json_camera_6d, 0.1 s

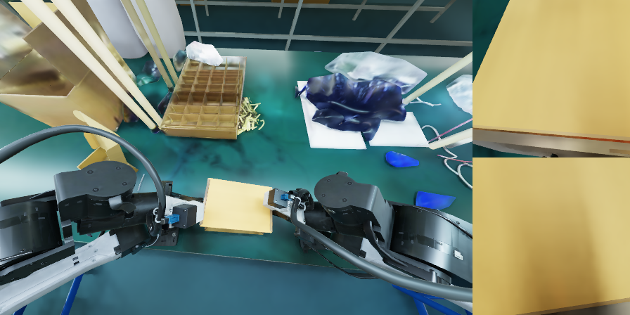R 102 148 363, -65 22 73, 26 -83 49, 0. L -96 109 338, 73 11 68, -2 99 -14, 0. Camera 554, -1 -40 -92
{"right": {"position": [0.102, 0.148, 0.363], "rotation": [-0.712, -0.508, -0.484, 0.265, -0.833, 0.485], "gripper": 0.000}, "left": {"position": [-0.096, 0.109, 0.338], "rotation": [0.688, -0.091, -0.720, -0.019, 0.990, -0.143], "gripper": 0.000}}

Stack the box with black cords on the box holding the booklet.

{"right": {"position": [0.085, 0.145, 0.334], "rotation": [-0.636, -0.527, -0.563, 0.249, -0.831, 0.497], "gripper": 0.000}, "left": {"position": [-0.093, 0.135, 0.335], "rotation": [0.660, -0.111, -0.743, -0.064, 0.977, -0.203], "gripper": 0.000}}
